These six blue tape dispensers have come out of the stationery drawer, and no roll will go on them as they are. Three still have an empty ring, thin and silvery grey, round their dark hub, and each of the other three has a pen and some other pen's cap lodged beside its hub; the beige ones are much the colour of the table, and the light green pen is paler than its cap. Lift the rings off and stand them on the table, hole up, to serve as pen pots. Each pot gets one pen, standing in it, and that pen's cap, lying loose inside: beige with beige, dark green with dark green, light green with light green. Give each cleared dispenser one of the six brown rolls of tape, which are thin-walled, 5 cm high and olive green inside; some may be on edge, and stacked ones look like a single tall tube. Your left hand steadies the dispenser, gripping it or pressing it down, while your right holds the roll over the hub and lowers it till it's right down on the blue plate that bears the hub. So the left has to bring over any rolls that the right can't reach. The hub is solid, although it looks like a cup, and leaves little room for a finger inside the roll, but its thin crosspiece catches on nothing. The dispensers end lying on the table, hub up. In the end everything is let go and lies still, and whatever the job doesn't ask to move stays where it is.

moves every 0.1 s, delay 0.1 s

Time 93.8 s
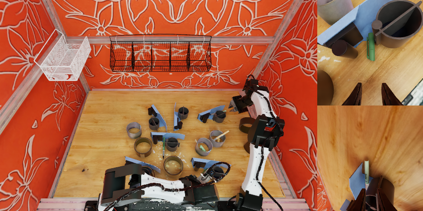C550 R610710412474592529527536411019 L546717306536579550568515428031

R499501510504502502500 L517486512506497493500
R499500509504501502500 L516485512506497493500
R499499509504501502500 L516486512506497493500
R499498509504501502500 L515486512506497493500
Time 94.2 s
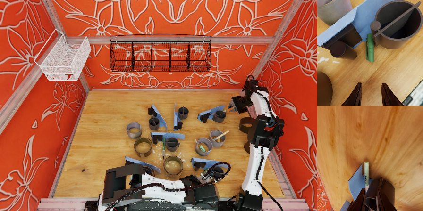C550 R610711412474592530527536411019 L547717307537578550568515428031

R498499508503501502500 L513488510505498494500
R498500505 L508491507504498496500
R499500503 L504496504
L501499501
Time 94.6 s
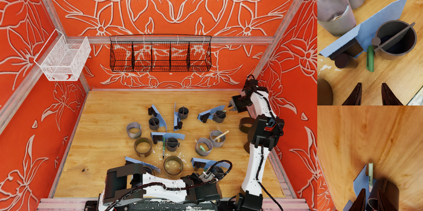C550 R610711414473591533525539412019 L550714309540574555570514430031

hold
hold
hold
hold
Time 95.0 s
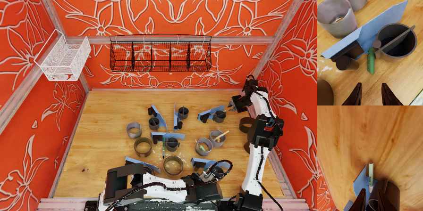C550 R610711414473591533525539412019 L550713310540573556570514430031

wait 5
R498506506
R495514511502500499500
R493522511
R490525509
R490525507500500500500
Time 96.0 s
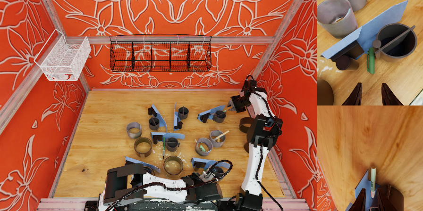C550 R609715417473590534525541412019 L550713310540573556570514430031

R491524506
R493521505 L501500500
R494518504499500499500 L502500499499501500500
R494516503 L506506505499502499500
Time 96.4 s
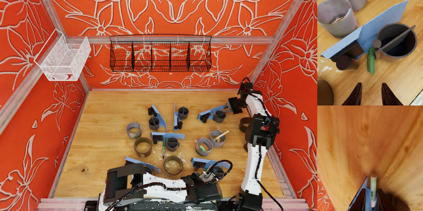C550 R607720418473590534524541412019 L550713310540573556570514430031

R493514502498499499500 L511511510
R495510501 L513516514
R496506501 L513517515
R498502501 L513509510500501497500
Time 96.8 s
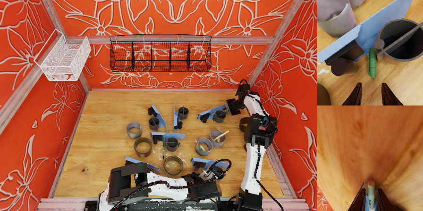C550 R606724418472590532524539411019 L551718312538574555570516430031

R498500501 L514503507500502496500
R498500501 L514501506500502496500
R498500501 L513501507500501496500
R498500501 L511503508499501497500
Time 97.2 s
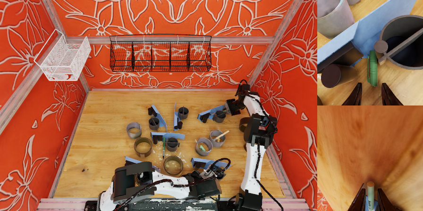C550 R606724418472590532524539411019 L552721314539574555569516430031

R498500501 L510504507
L510502506499501497500
R500500500500500500481 L510502505
R501500500500500500481 L509502505500500497500
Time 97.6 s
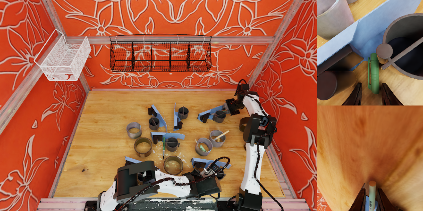C550 R605724419473591532526539412009 L553723316539574555569516430031

R501500500500500500492 L508501505
R501500500500500500492 L506501504
R501500500500500500492 L504501504
L504501503
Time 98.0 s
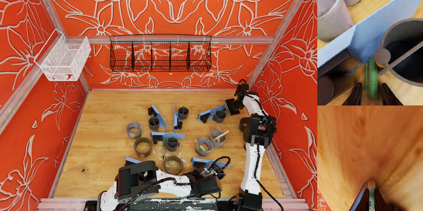C550 R606724419473591532526539412009 L554723316539573555570515430031

L504501503
L503501502
L502501501
hold
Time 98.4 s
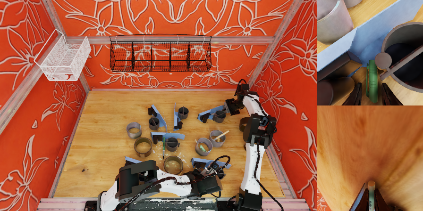C550 R606724419473591532526539412009 L555723317540573555570515430031

hold
hold
hold
L500501499499500501469
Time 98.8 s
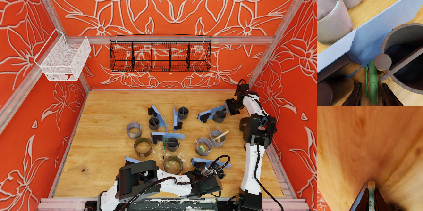C550 R606724419473591532526539412009 L556723317540573555570514430031

L500501499499500501469
L499500500500500500484
L498500500500500501484
L497500500500500501484
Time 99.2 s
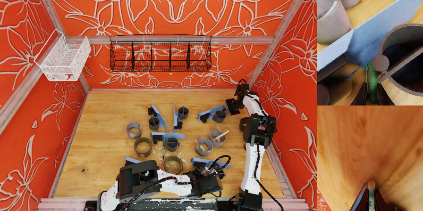C550 R606724419473591532526539412009 L556724317541573555570514430016

R501491497 L492491497500499501490
R501482495 L487482493501498500490
R501474496 L484472489
R501467498 L482463487
R501463498502500499492 L486456487502499496490
R500467496 L486456490502498496490
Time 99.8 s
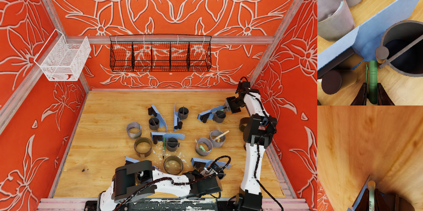C550 R606716420474590534526541412009 L553717314540574553569514429016

R499472492499499500492 L485461493502498497490
R499467493501499500492 L484466494502497499490
R499471494 L481466496501496499490
R499477492 L478463499501496497490
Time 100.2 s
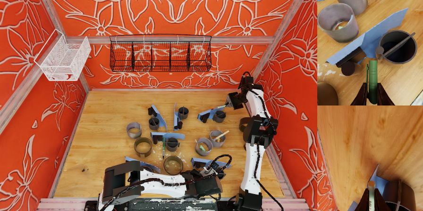C550 R606709419474590534526541412009 L549710311540575553569513429016

R499472495502499499492 L471463510499491495490
R499473497503499499492 L464467518497486494490
R499484496 L467480518496487496490
R496479494504497497492 L464490521494484497490
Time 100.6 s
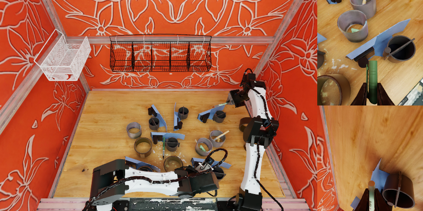C550 R606703419474590536526542413009 L544701314540574554574509434016

R494478492507495495492 L462494520492483497490
R494480491506495495492 L466494516493485497490
R491465492513492492492 L464492518492482496490
R487456492518490490492 L464493519490481496490
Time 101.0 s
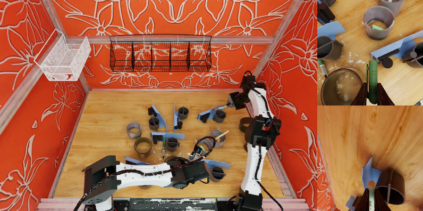C550 R605704415475591533528539412009 L534700322531577555584504446016

R486461492515491491492 L471495514492485497490
R485461494517489490492 L469495515492483497490
R486466493517488489492 L469494514491482496490
R484474483515487488492 L466492517489479495490
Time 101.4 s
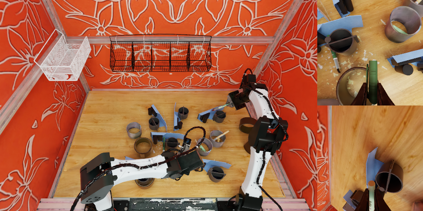C550 R601698410479589540539545420009 L525701329521582553593499463016

R482471482516487487492 L463489522489476494490
R483468486518486487492 L466487520489476493490
R484468487519486487492 L469486518489477493490
R485470487519486487492 L469486517489477493490
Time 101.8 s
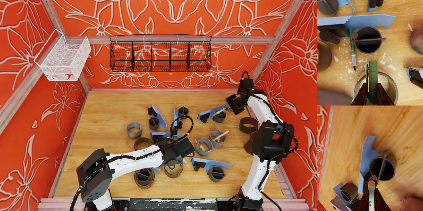C550 R596695402481588543551547427009 L514701337512587548599495486016

R485473486518487487492 L469487517489477494490
R485473487518487487492 L469489516489477494490
R485473487518486488492 L469491515489477495490
R485474486518486488492 L469494515488477496490
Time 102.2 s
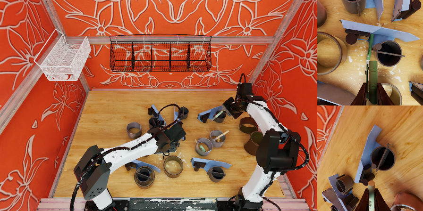C550 R591692396484585550564548439009 L505698345506591541599489511016

R485474486518487488492 L470496515487477497490
R484475485518487487492 L469499515486477497490
R484475485518487487492 L468499514486477497490
R485475484517487488492 L467499514486477497490
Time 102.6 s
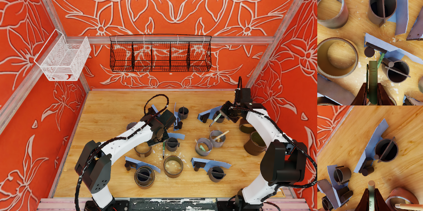C550 R586689389485581557575547453009 L495696354501595532592487536016

R485476484517488488492 L468498514486477498490
R484476483517488488492 L467498515486477498490
R483477482517488488492 L466498514485477498490
R484478481517488489492 L465498514485478498490
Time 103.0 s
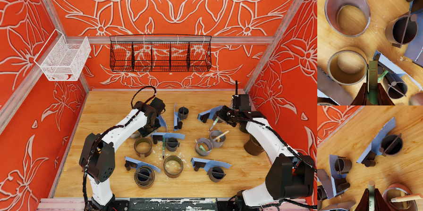C550 R580686382486577562584542467009 L485695363498598521580489559016

R484479481517489490492 L465498513485479498490
R489482487514492492492 L475499505488485498490
R489485489513493493492 L477500504489487499490
R490488492511494494492 L479501503490489499490
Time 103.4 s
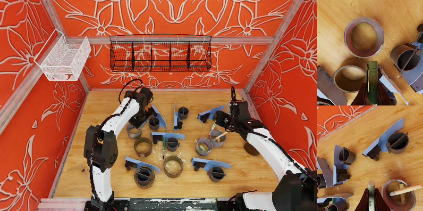C550 R575683375485572568591537481009 L474695372498599510564493577016

R490491490510495494492 L480501507491489499490
R491489492510496496492 L481502504491490499490
R493492494509497497492 L485504500492493500490
R495495496508497497492 L490505497493495500490
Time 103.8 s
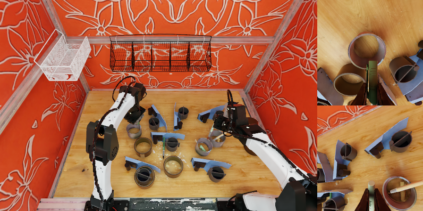C550 R572684371485571569593534486009 L468696378499600506556496583016

R495498497507498498492 L492505495494497500490
R495497498506498498492 L493505496495497500490
R495495498507498499492 L493504497496497500490
R495494498507498499492 L493504497496498500490
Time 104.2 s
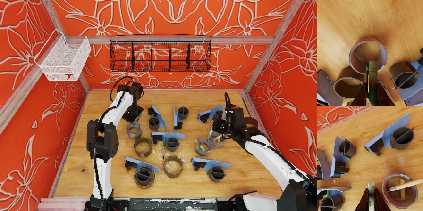C550 R571686370485572568594532487009 L466697379499600504554497584016

R496496498507498499492 L494504498496498500490
R495495498507498499492 L494503499497498500490
R497493500507499499492 L496502497497499500490
R497490501507499500492 L498501495497499500490
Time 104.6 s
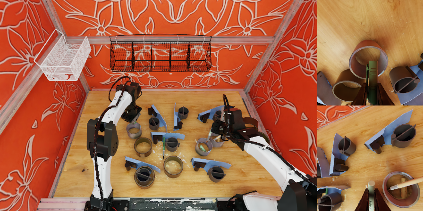C550 R570688369485572567594532488009 L464699380499600503552498585016

R498489502507499500492 L500500495
R499489501507499500492 L500500494
R499489502507499500492 L500500494
R499489502507499500492 L500500494
R498490502506499500492 L500500494
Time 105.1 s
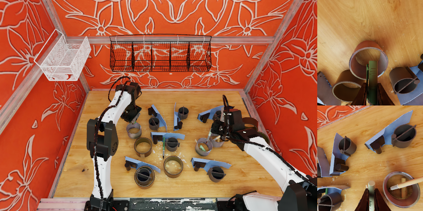C550 R570688369485571569594532488009 L464699380499600502552498585016

R499494501504499500492 L500500495
R499498501 L500500496
L500500498
hold
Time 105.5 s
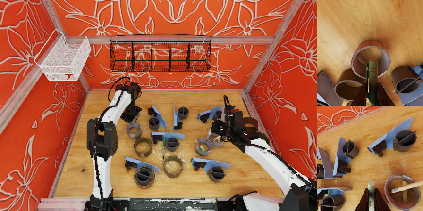C550 R570686369484568572594532491009 L464699379499600500552500586016

hold
hold
hold
R499506500501501500492 L500508504501500500490
R498512500503501501492 L500516507502500500490
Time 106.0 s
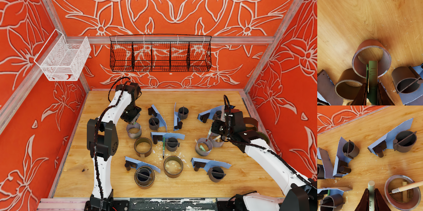C550 R570686369484568572594532491009 L464699379499600500552500586016

R497520497 L500526507
R496522495503501501492 L499534505
R494520495503501502492 L499536504
R494516497503502502492 L499531505
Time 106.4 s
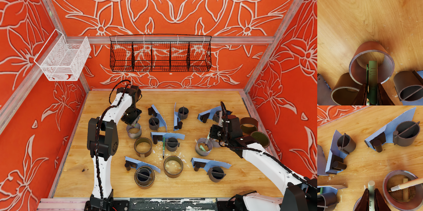C550 R568696366484569571595530492009 L463707379499600499552502586016

R496511499503502502492 L500525506
R497507500503502502492 L499520506503500499490
R498507500502502502492 L499517505
R498507500501502502492 L499515503501500500490
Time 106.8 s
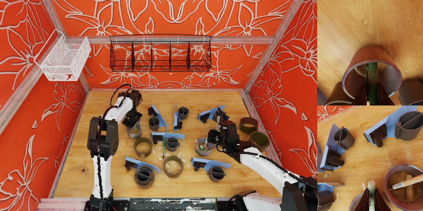C550 R567701365484568572595530493009 L464712379499600500552500586016

R498506500501502502492 L498514502
R498506500500502502492 L498513500
R498507499 L498513499
R499508498 L497513498499500500490
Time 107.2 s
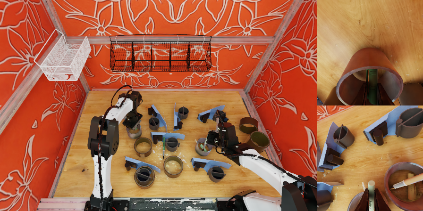C550 R567702364484567572595531493009 L464715379499600500552501586016

R499509497 L498511499
R500506499 L498509499
R500503500 L498508499
L498507499
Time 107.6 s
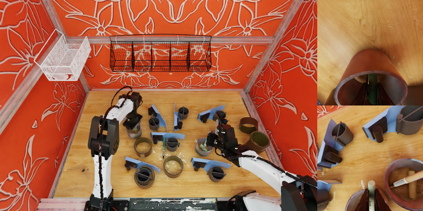C550 R567704363484567572595531493009 L464716379499600499552501586016

L498506499
R500502501 L498506499
R500502501 L498506499
R500502500 L498505499
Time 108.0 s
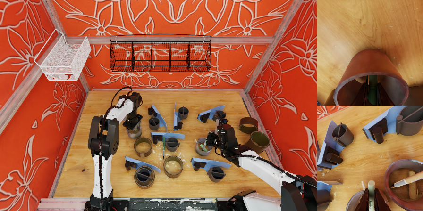C550 R567704363484567573595531492009 L463717379499600499552501586016

R500502500 L498503500
R500503500
R500502500
hold
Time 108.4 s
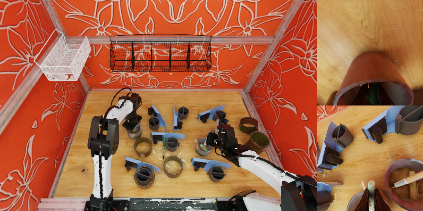C550 R567704363484567573594532491009 L463718379499600499551501586016

hold
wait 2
R500500500499500500514 L500499500500500500514
R500500500499500500512 L500499500500500500506
R500500500499500500510
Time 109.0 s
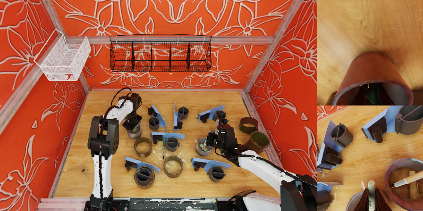C550 R567704363484567572594532491015 L463718379499600499551501586021

hold
hold
hold
hold
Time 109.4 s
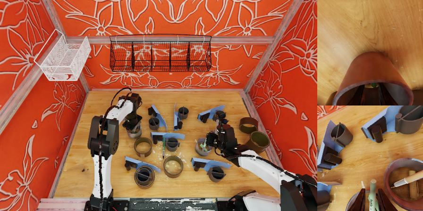C550 R567705363484568572594532491020 L463718379499600499551501586022

R502492495498499499500 L499485496499500501500
R504484491 L498471492
R506471490 L500456495500500500500
R508462490502500501500 L501445499504500500500
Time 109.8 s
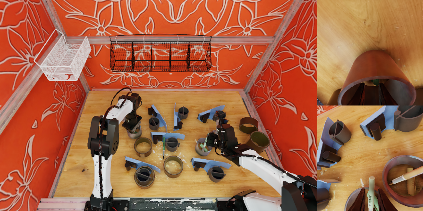C550 R567702361485569570595531490020 L463715378499600496551504586022

R512463492502503502500 L511443506509505499500
R516470491500506502500 L519447508512509499500
R521481491497511502500 L530459510514514499500
R523487491496515503500 L539470511516518500500
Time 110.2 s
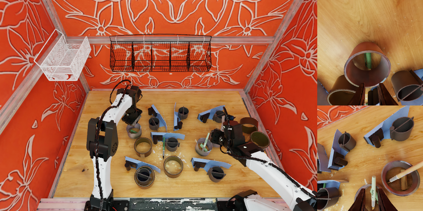C550 R570691360487567573593533487020 L467703381501600505556495582022

R520492493497513502500 L530478510513515500500
R522494493496516503500 L530479515516516500500
R525494493495519503500 L532479518519517500500
R528493493495522504500 L536479520522520499508
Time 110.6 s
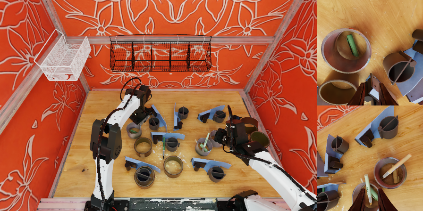C550 R576690358495571570590534472020 L478701382503599513570488571022

R529494493495524504500 L541479518523523499508
R528498492494524503500 L541479518523523499512
R527500492493524503500 L538478520523523499507
R526501492492524503506 L537478521524522499511
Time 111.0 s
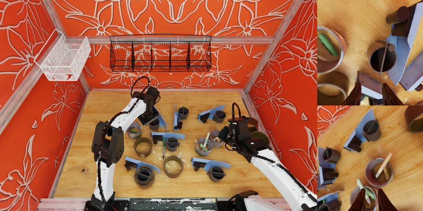C550 R581688357505574567581536454020 L488701383508597524582480553034

R527501491492525503506 L536477520524523499508
R526501491493525503507 L537476520524523498511
R526502490493525503500 L538474520525523498507
R526502490492524502506 L538473519525523497510
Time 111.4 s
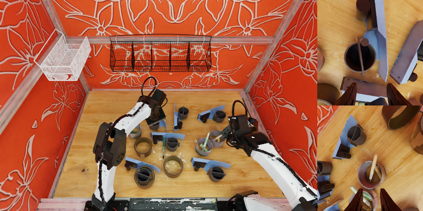C550 R588688356517579558565535433029 L500701386516592535593474526049

R525502490492524502500 L539472518525523497507
R525502489492524502505 L540470518525523496510
R524502488492524502500 L541469518525524495507
R525502487491524502500 L542469517525524494511
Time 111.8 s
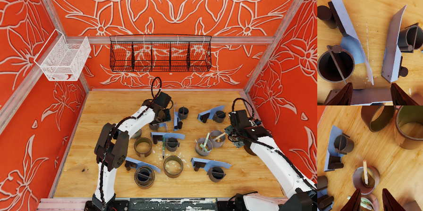C550 R594688355526584548547532418035 L509701388525587543596472501062

R524502487491524501500 L543469516525525494507
R524503486491524501500 L544469515525525494510
R524503485491523501500 L545470515525525494507
R524503485490523501500 L546472514524525495500
